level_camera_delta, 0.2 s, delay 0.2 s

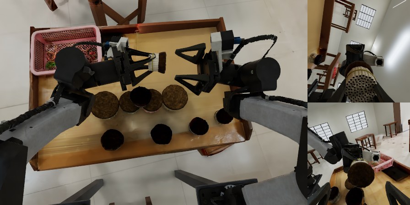R 106 417 219, -99 -6 12, 10 27 96, 85. L 34 428 226, 97 -3 26, -11 -95 28, 39. Camera 636, 9 96 27, 100 -10 0

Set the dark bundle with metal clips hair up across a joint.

R482505507500500500501 L500500500500500500487
